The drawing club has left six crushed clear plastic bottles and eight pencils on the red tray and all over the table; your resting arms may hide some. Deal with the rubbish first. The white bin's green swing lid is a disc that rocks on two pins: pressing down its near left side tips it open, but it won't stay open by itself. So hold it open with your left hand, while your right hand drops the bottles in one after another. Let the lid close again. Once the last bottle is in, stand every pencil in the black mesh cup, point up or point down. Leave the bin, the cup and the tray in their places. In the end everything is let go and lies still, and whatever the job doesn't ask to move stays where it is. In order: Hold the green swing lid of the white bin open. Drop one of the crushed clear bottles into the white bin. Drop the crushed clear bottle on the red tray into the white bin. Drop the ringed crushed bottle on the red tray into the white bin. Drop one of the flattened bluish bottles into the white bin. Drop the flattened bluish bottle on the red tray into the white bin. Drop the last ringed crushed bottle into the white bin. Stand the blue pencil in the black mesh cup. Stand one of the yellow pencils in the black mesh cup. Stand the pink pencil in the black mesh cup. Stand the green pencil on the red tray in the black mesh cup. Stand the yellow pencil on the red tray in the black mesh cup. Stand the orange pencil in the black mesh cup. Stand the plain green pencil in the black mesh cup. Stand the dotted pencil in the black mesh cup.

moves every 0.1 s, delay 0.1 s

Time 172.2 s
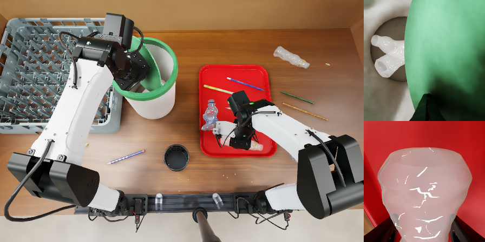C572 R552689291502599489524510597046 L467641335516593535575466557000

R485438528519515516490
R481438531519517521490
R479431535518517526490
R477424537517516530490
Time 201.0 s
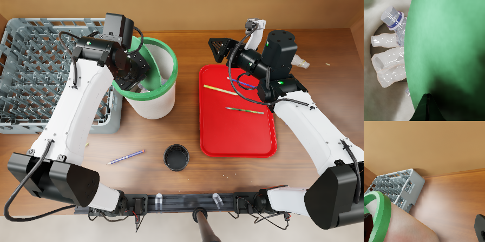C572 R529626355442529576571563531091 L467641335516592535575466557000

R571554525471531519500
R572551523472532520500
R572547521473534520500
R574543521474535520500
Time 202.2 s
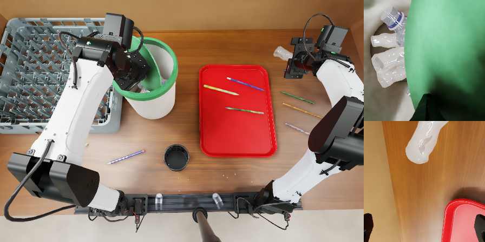C572 R607667372503580559487559420091 L467641335516592535575466557000

R556528516487534513500
R538515516492526509500
R525504518497519506500
R513501514499512504500
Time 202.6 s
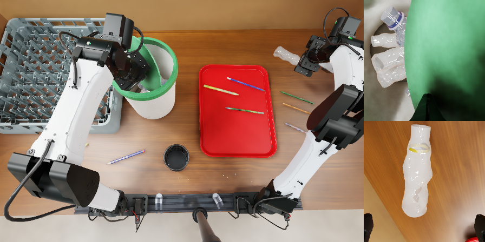C572 R621672375508588548461547421091 L467641335516592535575466557000

R506503510500507502500
R503510505499505502500
R502514503498503502500
R502514503497503501500
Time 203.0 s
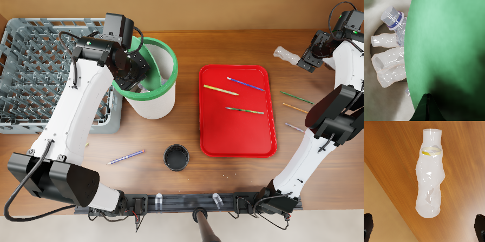C572 R623669378510587549455547424091 L467641335516592535575466557000

R502514503497502501500
R501513501
R500507501
hold
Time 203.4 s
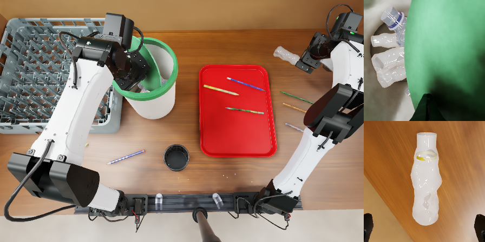C572 R624673378510588546453545424091 L467641335516592535575466557000

R499498501
R499499501
hold
hold
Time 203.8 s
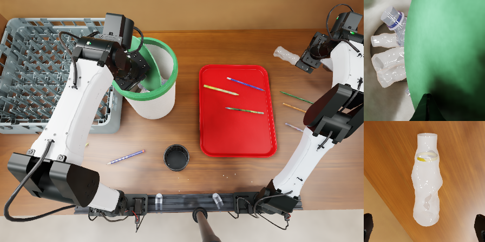C572 R624673378510588546453545424091 L467641335516592535575466557000

R500514506
R502528513499501499500
R504541518
R503546519
R500536517499501499500
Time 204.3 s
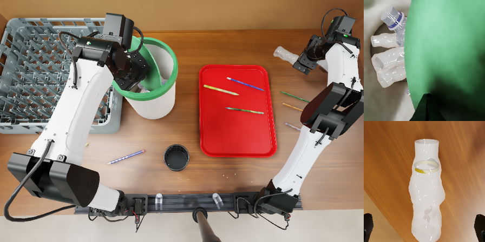C572 R626685382511589544452544424091 L467641335516592535575466557000

R499524516
R500506513
R501497508
R499498503
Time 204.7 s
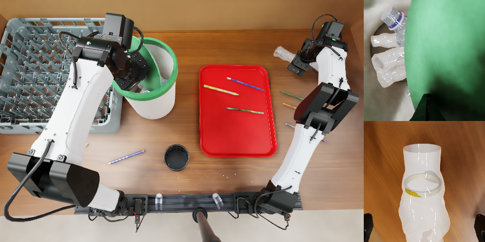C572 R627690386513589544452545425091 L467641335516592535575466557000

R498501502
R498503501
R498503501
R498503500
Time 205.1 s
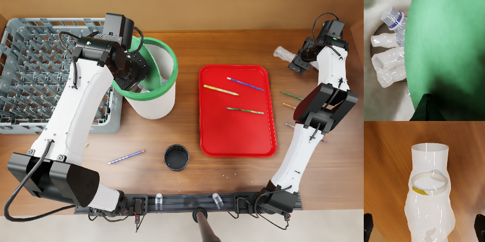C572 R627689386513589545452545425091 L467641335516592535575466557000

R498501500
R498500501
hold
hold
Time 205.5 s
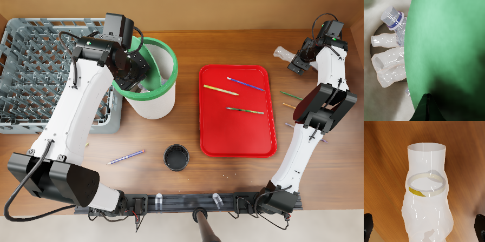C572 R627690386513589544452545425091 L467641335516592535575466557000

hold
hold
hold
R501500499500500500460
R501500499500500500460
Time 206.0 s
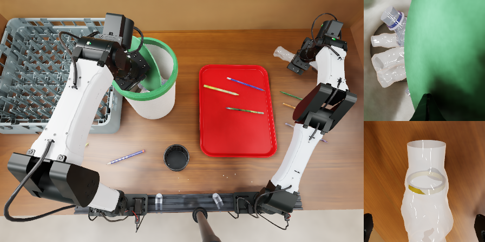C572 R626690386513589544452545424071 L467641335516592535575466557000

R501500499500500500460
R501500499500500500460
R501500499500500500460
R501500499500500500470
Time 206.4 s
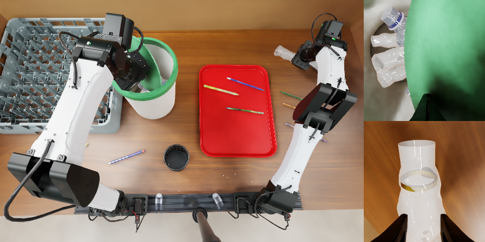C572 R626690386513589544452545425031 L467641335516592535575466557000

R501501499500500500470
R501500499500500500470
hold
hold
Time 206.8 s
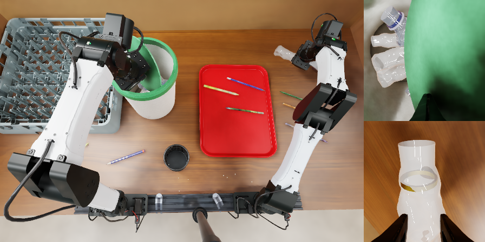C572 R627690386513588545452545425030 L467641335516592535575466557000

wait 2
R498480494501499499490
R496461490503498498490
R479439486506492494490
R465419490511486490490
R452403495517479486490
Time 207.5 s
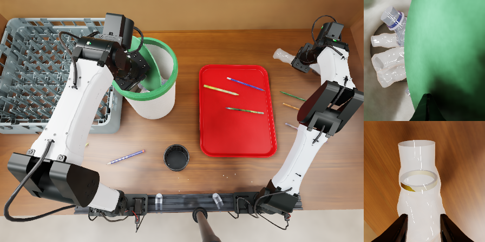C572 R623686381512589544454544423030 L467641335516592535575466557000

R442399500521474482490
R438408497520471481490
R438420492518470481490
R438426491517470480490
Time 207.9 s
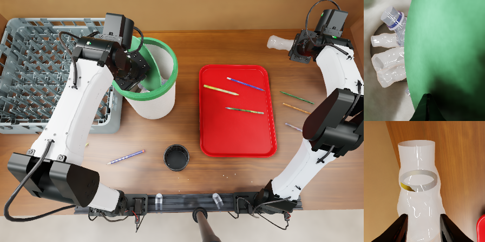C572 R605659380512576564482565426030 L467641335516592535575466557000

R436427490518469480490
R433425489519469480490
R431425488520468479490
R430428486521468479490
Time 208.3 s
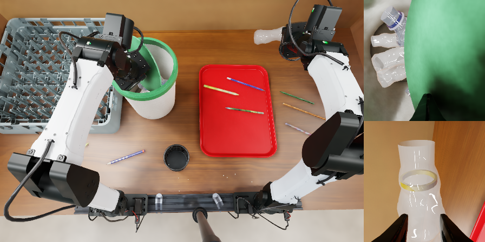C572 R585640377505562578516577438030 L467641335516592535575466557000

R428431485521468479490
R427436482520468478490
R426437481521467478490
R424435479523467478490
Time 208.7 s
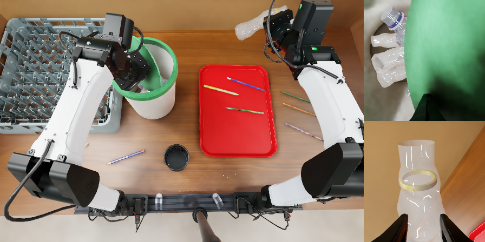C572 R562622373489546588548580464030 L467641335516592535575466557000

R423432477525467478490
R420440476525467478490
R419445476525467478490
R416462480523467478490
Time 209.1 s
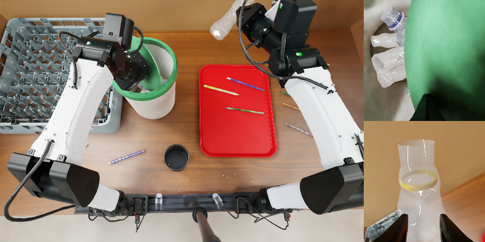C572 R537610367467534588570571499030 L467641335516592535575466557000

R414473484521467478490
R413478481522467478490
R412485479521467478490
R416486476522468480490
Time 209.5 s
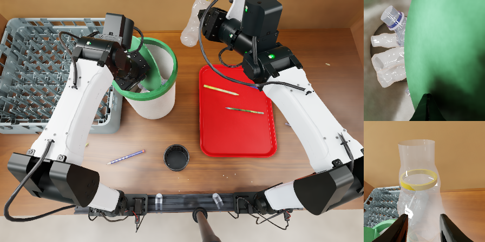C572 R509606360445529578578552535030 L467641335516592535575466557000

R419482474524470483490
R437499475519475487490
R451516477514480489490
R471523484509488493490
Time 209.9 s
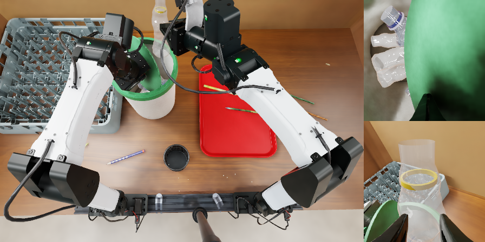C572 R484606351428526564569528567030 L467641335516592535575466557000

R482529488504492494490
R495508493503497498490
R504485497504499502490
R504478498504500503520
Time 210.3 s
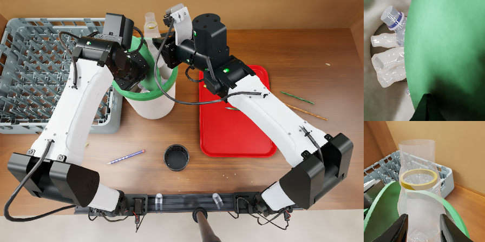C572 R481614349426528561567524570030 L467641335516592535575466557000

R503478497504499503520
R502478496504499503517
R502478496504499503500
R502478496504499503500
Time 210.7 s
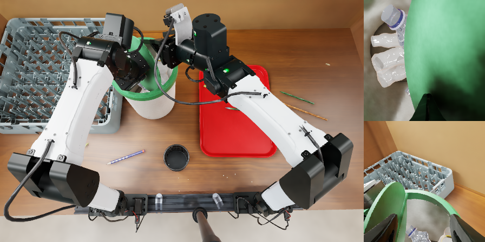C572 R481614349426528561567524570048 L467641335516592535575466557000

R502478495504499503500
R501480496504499503500
R501483497503499502500
R500490499
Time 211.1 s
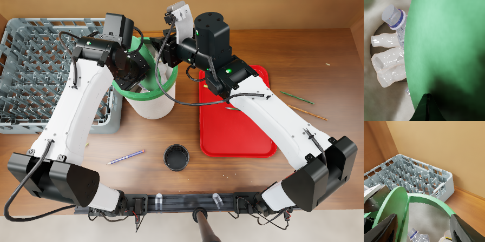C572 R482611348426526562567523570048 L467641335516592535575466557000

R499495500
R499496501
R500496501
R500497501
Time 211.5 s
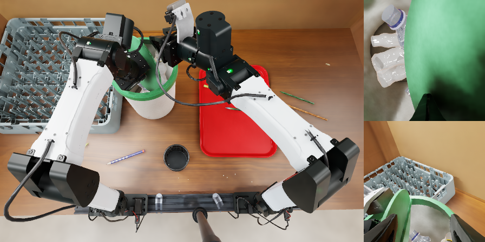C572 R481609347425524562566523571048 L467641335516592535575466557000

hold
hold
R500502501
R500502501
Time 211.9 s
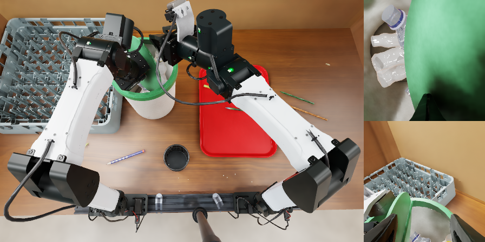C572 R482608347425524562566523571048 L467641335516592535575466557000

R500502501
R499502501
R499502501
R499502500
R499503500
R499503500
R515497493
R530491485501500499500
R546498482500499495486
R553507480499496491486
R549542495492492482493
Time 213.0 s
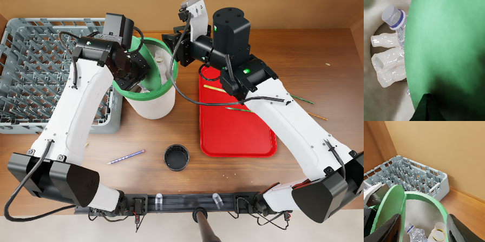C572 R492606345427527563568521570039 L467641335516592535575466557000

R543574511487488476500
R541583516486486473500 L491491499
R541574517490484473500 L482482497502500499500
R545563514493483473500 L482481499501501500500
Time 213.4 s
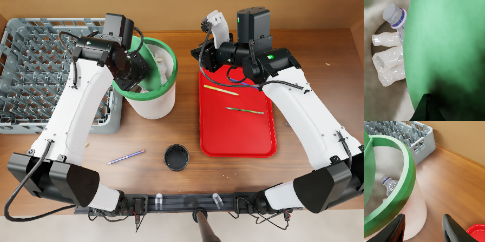C572 R511628347434557549568518571035 L466641334515593534575467557000

R547556517496482473500 L483483503500501500500
R549559518496482472500 L491480504
R550566518494482471500 L496481505499501500500
R552569517492482469500 L498481505
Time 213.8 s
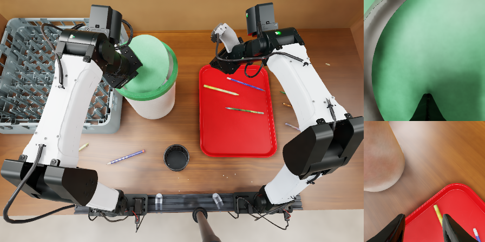C572 R527646350447579531561510578035 L462634333515593534575467557000

R554570518492483469500 L499479505
R553569518492483468500 L495462498503500499535
R553569516490484468500 L491446491507500498535
R546563514490485470500 L477464479504497498520
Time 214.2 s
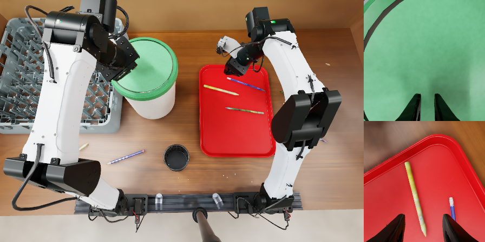C572 R545669356473596512549503587035 L462622331515593534575467557034

R540557513490487472500 L463488471500495499500
R524538512494490478500 L448512460496490498500
R511522513498492483500 L441520455496487497500
R504511508499495489500 L440526452496483495500
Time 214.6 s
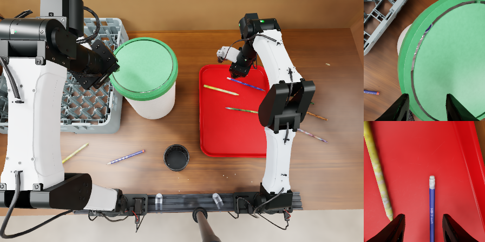C572 R554681360493600503540500592035 L449620322513593535569466564034

R499509503499497493500 L441531451495481493500
R498512498498498495500 L444539451493479491500
R498515496497499496500 L446543453493477490500
R499515495496499497500 L448549454491473488500
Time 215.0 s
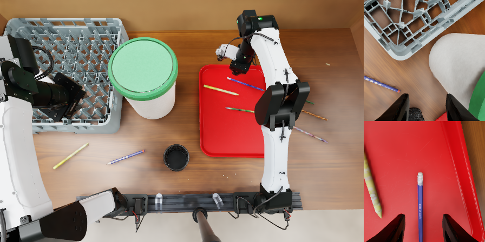C572 R555679363498600506538495592035 L427631306511594532547467582034

R498516494496499498500 L449552455490471486500
R498515495496499498500 L450557456489468484500
R499513495496499499500 L451561457489466483500
R500509497 L453564457488464482500
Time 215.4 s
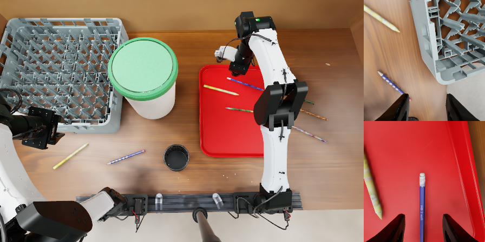C572 R554682362500600503537497593035 L405650289512596526504474596034

R500504498 L455564455488463482500
L457562455489462482500
L459562456489461483500
L468555462490465484500
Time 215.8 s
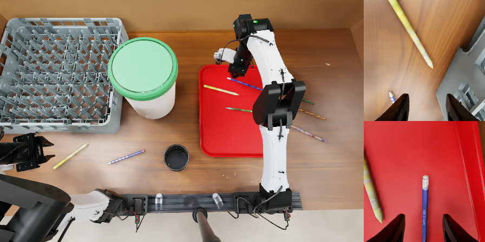C572 R554683361500600502537498593035 L389668276518596522467485593034

L475548467490469485500
L482533477493477489500
L483521484495482493500
L486508492497489498500
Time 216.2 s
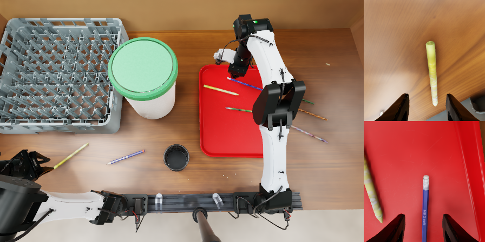C572 R554683361500600502537498593035 L381682267525594521440498580034

R500498500 L489503495498493500500
R500498500 L493502496499495499500
R500498501 L495503496499496499500
R500497501 L495503496499497499500
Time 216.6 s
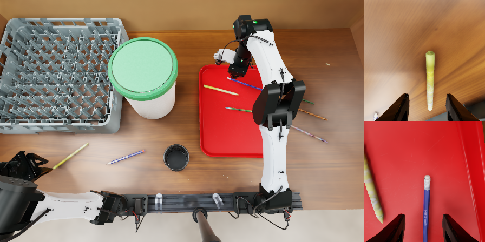C572 R554684361500600501537499593035 L379683266524594522436499576034

R500497502 L495503496499497499500
R500497502 L496502497
R500497502 L498501498
R500497502
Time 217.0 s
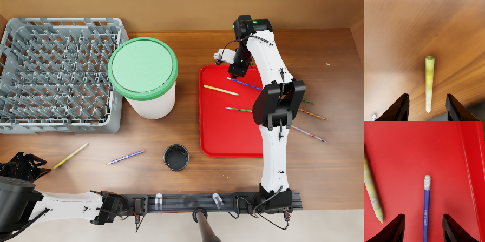C572 R554684361500600501536499593035 L378683266525594522434500575034

R500497502
R500497502
R500497502
R500497501
R501508502502501499500 L504515504
R502518504503501499500 L509530508499501499500
R503526498 L517537509499501496500
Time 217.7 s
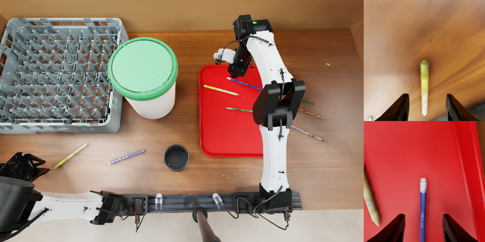C572 R554686362500600504537497593035 L375685266521595523433497574034

R503524495499501498500 L526538507498502493500
R502515496 L520524506499502496500
R502510497 L515513505499502497500
R501505496 L513506503
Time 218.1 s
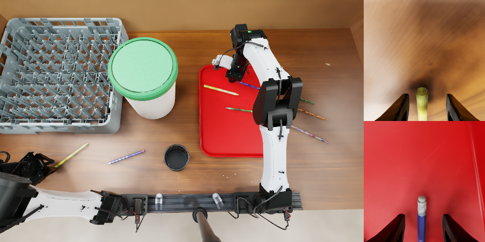C572 R555695362501600503537496593035 L378695268522595522433498574034

R501500496 L512505502
R501500496 L512505502
R501500496 L512505502500502498500
R501500496 L512505502
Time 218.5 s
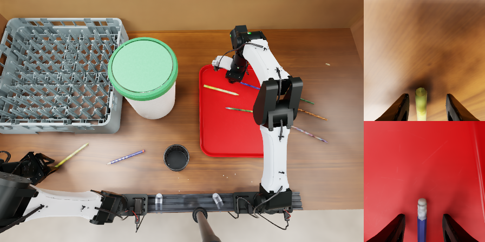C572 R555695362501600504536496593035 L378695268522595522433498574034

R501500497 L511504501
L507501501
L507501501
L507501500
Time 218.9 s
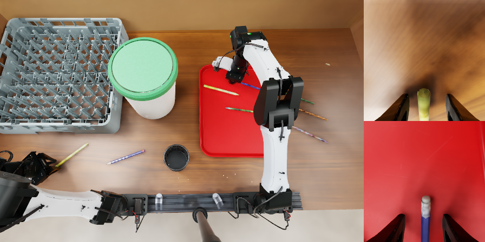C572 R555695361502600503537496593035 L379696268523595522433499574034

L507502500
L506502500
L504501500
L503501499
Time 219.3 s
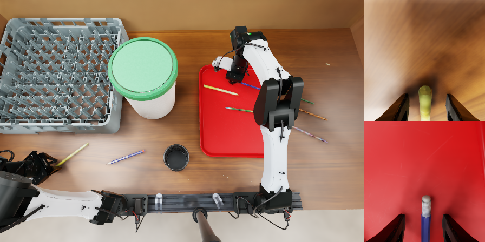C572 R555695361502600503537496593035 L380696269523595522434498575034

L502501499
L501502499
L501501499
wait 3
L501502499
hold
L501501499
R500500500500500500478 L501501500500500499480
R500500500500500500478 L500501500500500500480
R500500501500500500476 L499501499500500500476
